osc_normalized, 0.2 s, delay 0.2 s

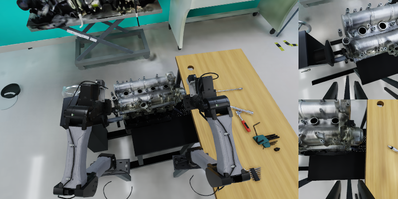R 230 -200 322, 58 8 -81, 13 -99 -1, 27. L 231 200 328, 59 -8 -80, -13 -99 0, 26. Camera -148 4 981, 51 -2 -86, -7 -100 -2

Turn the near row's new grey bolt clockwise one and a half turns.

[-0.004, 0.001, -0.001, 0.000, 0.000, 0.000, 0.41, 0.000, 0.000, 0.000, 0.000, 0.000, 0.000, 0.42]
